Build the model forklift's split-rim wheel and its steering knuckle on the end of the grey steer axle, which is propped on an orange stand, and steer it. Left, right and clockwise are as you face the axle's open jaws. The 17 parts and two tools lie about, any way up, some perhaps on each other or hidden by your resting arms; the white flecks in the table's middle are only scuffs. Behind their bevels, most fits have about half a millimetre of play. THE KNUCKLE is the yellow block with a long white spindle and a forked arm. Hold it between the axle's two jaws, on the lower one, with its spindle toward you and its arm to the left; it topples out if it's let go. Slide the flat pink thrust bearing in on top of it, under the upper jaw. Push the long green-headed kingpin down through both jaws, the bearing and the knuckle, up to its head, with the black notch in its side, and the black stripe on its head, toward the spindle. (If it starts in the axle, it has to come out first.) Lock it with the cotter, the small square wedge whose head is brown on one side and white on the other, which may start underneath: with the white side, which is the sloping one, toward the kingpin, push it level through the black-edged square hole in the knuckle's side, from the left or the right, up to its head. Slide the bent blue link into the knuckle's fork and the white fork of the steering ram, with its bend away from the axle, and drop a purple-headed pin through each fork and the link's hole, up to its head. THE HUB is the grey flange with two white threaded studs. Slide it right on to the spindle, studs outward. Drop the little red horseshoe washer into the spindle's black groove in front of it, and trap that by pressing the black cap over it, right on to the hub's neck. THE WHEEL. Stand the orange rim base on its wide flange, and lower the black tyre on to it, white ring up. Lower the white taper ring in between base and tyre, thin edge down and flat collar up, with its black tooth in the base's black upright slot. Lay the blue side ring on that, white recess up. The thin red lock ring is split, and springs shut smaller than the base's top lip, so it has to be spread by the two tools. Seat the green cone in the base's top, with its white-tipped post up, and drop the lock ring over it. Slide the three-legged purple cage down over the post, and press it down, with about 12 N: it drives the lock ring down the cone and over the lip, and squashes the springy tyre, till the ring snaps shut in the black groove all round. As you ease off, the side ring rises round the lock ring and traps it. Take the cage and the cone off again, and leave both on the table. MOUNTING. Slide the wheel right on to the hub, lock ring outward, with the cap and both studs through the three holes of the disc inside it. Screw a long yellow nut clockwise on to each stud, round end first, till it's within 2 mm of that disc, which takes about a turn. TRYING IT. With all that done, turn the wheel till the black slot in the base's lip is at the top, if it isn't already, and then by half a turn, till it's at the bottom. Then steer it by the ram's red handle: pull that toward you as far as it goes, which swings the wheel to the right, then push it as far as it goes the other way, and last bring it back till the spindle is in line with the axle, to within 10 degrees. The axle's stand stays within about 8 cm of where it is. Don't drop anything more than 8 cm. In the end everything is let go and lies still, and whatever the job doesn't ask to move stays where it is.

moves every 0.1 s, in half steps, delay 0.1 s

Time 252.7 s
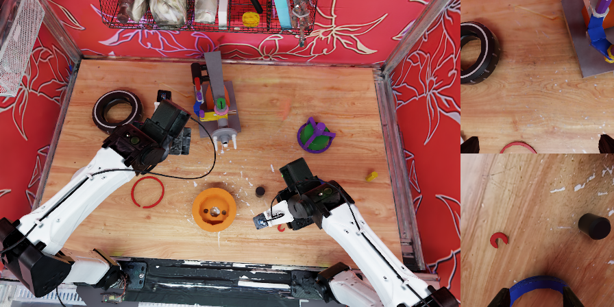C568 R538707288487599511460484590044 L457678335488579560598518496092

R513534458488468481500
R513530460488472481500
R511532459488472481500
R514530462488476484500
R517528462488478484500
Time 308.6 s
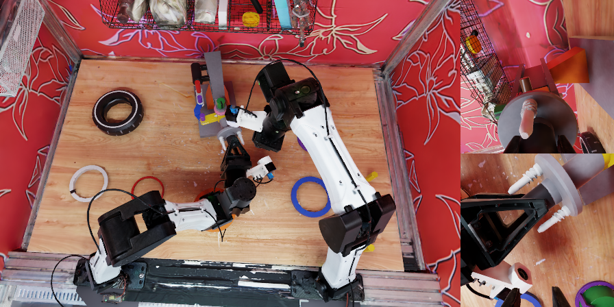C568 R520678328476597508529499596027 L503692335496505600475597494028

L496500511
L496500511
L494500512
L494500512
L496500511
L496500511
L498500507
L500500500502500499490
L502498496
L502498496
hold
L500498497500500500530
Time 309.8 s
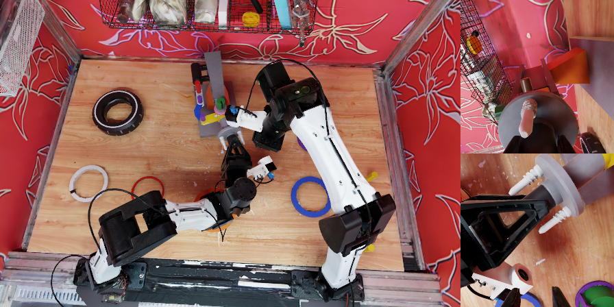C568 R520678328476597508529499596027 L504692335496505600475597494028

L500498497500500500530
L500500497500500500526
L505502494
L507502492
L507504492
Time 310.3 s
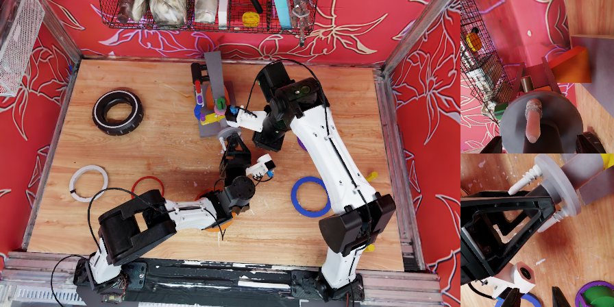C568 R520678328476597508529499596027 L503692336495505600476597494056

L505504494
L504504495
L502504496
L503502498
L503502498
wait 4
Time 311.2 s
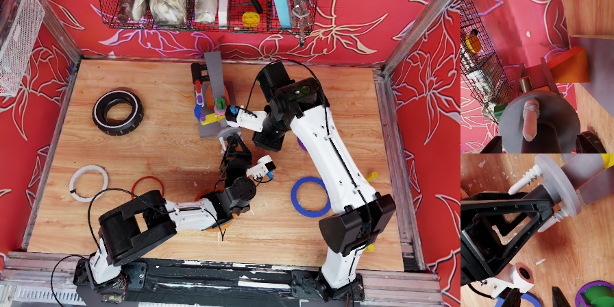C568 R520678328476597508529499596027 L503692336495505600475597494056

hold
L501498484
L502498473
L502498466
L495500474
L489498478
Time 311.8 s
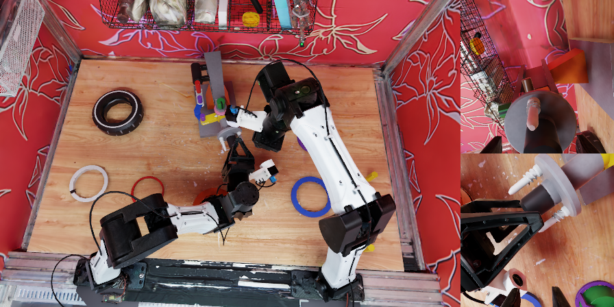C568 R520678328476597508529499596027 L505692332496505600475597494056

L485496481
L487494480
L490490477
L490488477
L489486478501498494500
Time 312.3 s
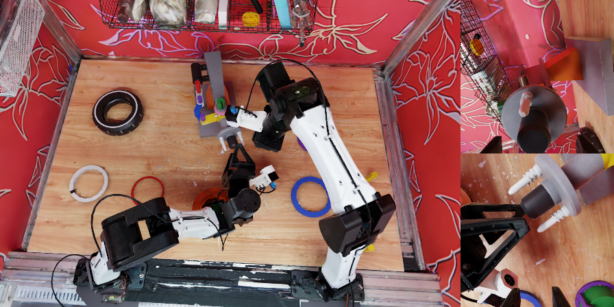C568 R520678328476597508529499596027 L505694329496505600473596494056

L486486485501498494500
L487488490
L486490495
L488490497
L488490497
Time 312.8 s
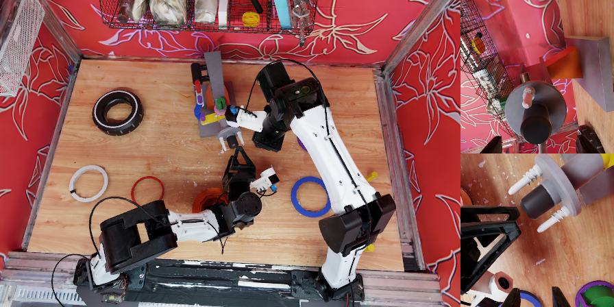C568 R520678328476597508529499596027 L505693327496505600473596494056

L488490497
L490490497
L494492499
hold
hold
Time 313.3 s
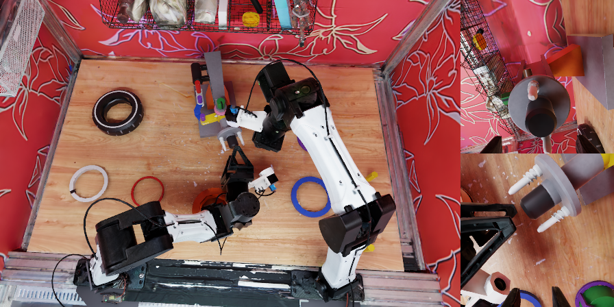C568 R520678328476597508529499596027 L504692326495505600475597494056

hold
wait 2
L474498499496492488500
L450494497491486479500
L434488495489480468500
L428490494488478464500
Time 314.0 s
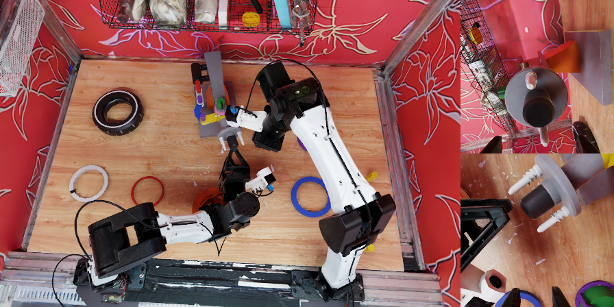C568 R520678328476597508529499596027 L501690325493508599481598491056

L424500495485476466500
L421512495484476469500
L418510492483474468500
L417502493483474465500
L416496491483474461500
